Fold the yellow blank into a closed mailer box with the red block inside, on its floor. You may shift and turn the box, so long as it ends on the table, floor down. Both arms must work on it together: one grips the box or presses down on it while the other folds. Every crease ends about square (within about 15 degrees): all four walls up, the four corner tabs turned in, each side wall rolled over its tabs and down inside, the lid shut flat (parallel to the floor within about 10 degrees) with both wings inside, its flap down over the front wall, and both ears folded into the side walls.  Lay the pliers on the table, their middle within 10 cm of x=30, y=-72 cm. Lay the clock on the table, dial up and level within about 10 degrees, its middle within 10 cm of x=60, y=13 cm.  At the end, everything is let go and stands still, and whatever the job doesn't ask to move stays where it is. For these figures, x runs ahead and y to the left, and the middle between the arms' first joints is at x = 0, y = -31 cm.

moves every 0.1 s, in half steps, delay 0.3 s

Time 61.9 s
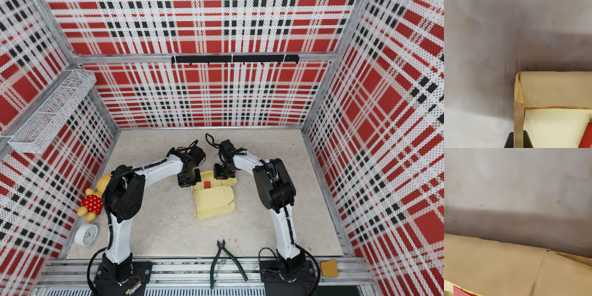C551 R483715381461591512591536518000 L458711366500599516597496522006

R513524482491500492500 L502504507
R513524482491500492500 L502504507
R513524482490500494500 L502504507
R513524482490500494500 L502504507
R513524482491500492500 L502504507
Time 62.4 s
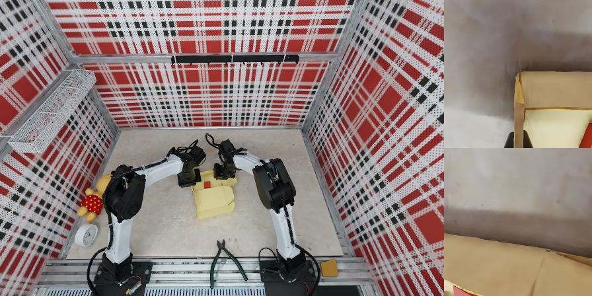C551 R483715381461591512591536518000 L458711366500599515597497522006

R513524482491500492500 L502504507
R513524482491500492500 L502504507
R498496487494494498500 L502504507503502500518
R480466493497488503500 L503504505503502500518
R485418487496488502500 L500468497500502500511
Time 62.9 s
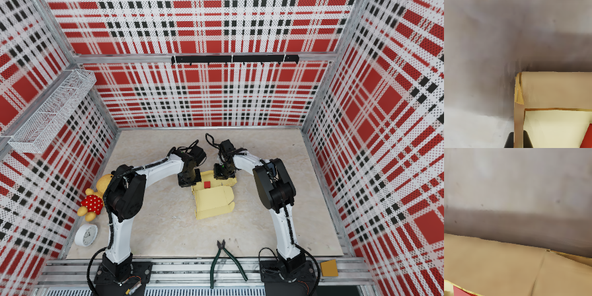C551 R483715381461591512591536518000 L458711367499599515597498522009

R493372483497490500500 L495426488499502501500
R521342470506494502500 L505388491503502497500
R544326456513498506500 L515364495505502491500
R570330431523502507500 L542378510512504462500
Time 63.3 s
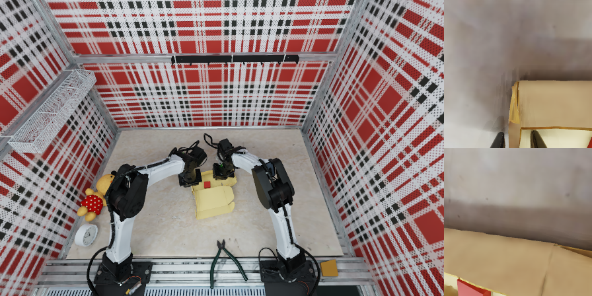C551 R481711379464593507592534519000 L458711368498599515598499522023

R580346422533506508500 L565400523518506438500
R588390404539512508500 L568448526514508427500
R582424399546516509500 L563482535512506423500
R566448401545516510500 L540506525505504440500
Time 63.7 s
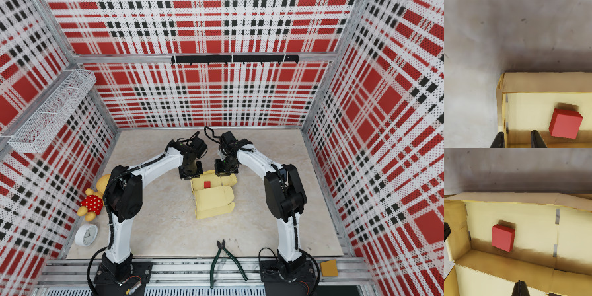C551 R489691369463592512592534521000 L463698370508598520597487520023

R552452418543514512500 L525506514503502454500
R528460447536510511500 L523484510505502470500
R516472464526506510500 L522474506506502478500
R505476488519504509500 L516470503505502483500
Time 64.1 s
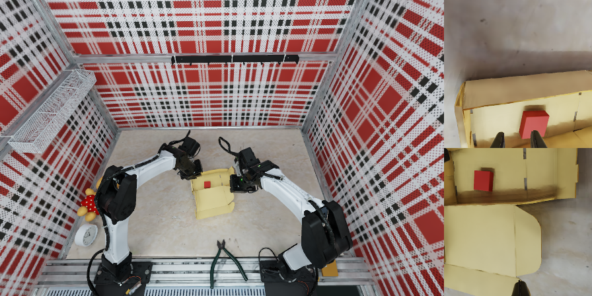C551 R504687348465590527593530520000 L467703373532592521591464521023

R500474503516502509500 L511472499503502487500
R494464513515502510500 L507474498502500489500
R492462515515502510500 L504476496501500490500
R492462512515500510500 L503476497502500491500
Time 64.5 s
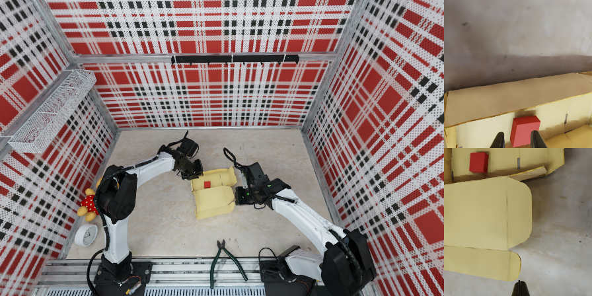C551 R507688341466588532594529520000 L469703375538590522589458519023

R492462512515500510500 L501476499502500494500
R494466510513500509500 L501476501504500496500
R495476509507500507500 L501486501
R498488506 L499496501
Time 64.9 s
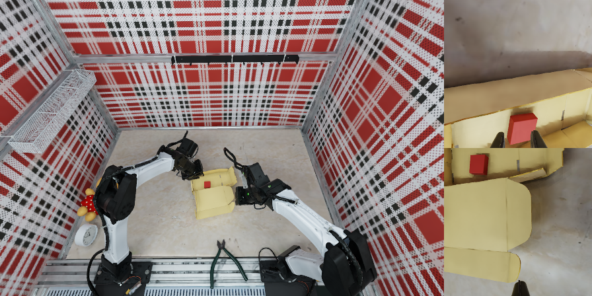C551 R506686342465587535593530520000 L469702374540589521588456519023

R497494503
R497494503 L497504500
R496494502
R497494503
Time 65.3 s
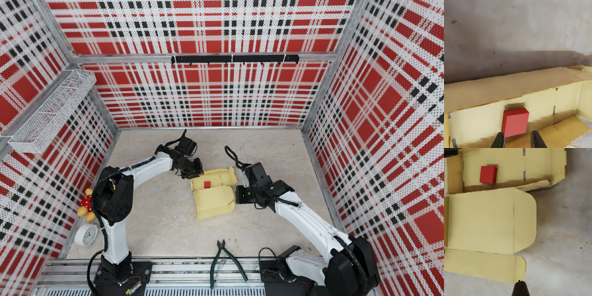C551 R506684343463585538593531521000 L469699374541588523587454518023

hold
hold
R500504497
R500504497
R500504497
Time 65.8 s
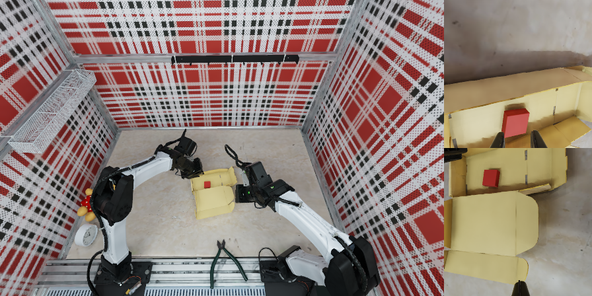C551 R506683343462584538592531521000 L469700374541588523587454519023

R500504497
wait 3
R507520483477482501500 L502518507501500499476
R512538465453464504500 L503534511504502498476
R523564475434460505500 L502550510501502499492
R521578479424458507500 L500562508
R497578473443470510500 L499564504497502503500
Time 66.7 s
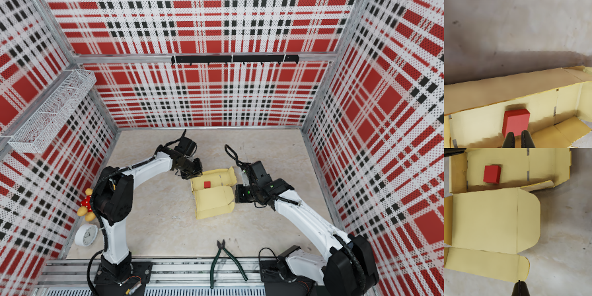C551 R507687343460588525591535522000 L469701374542588523587454518000

R473568468465482512500 L497562497493502505500
R462536461485490508500 L497554495493502505500
R462522464492494503500 L495548493495502506500
R475510477495500490500 L492550491493502507500
